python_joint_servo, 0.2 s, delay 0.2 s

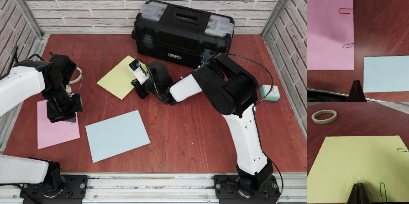R joints 39 128 66 31 -12 -6, 412 72 19, 53 68 -50, 79 -62 0, 7. L joints -9 78 51 -63 0 -28, 206 266 83, -1 -1 -100, 31 -95 1, 0. Camera -118 -6 707, 53 0 -85, 0 -100 0
right.servo_j([0.684, 2.240, 1.155, 0.543, -0.201, -0.111])
right.gripper.move(0.007)
left.servo_j([-0.160, 1.355, 0.885, -1.100, 0.000, -0.493])
left.gripper.move(0.000)

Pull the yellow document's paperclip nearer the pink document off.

right.servo_j([0.681, 2.177, 1.165, 0.490, -0.206, -0.113])
right.gripper.move(0.000)
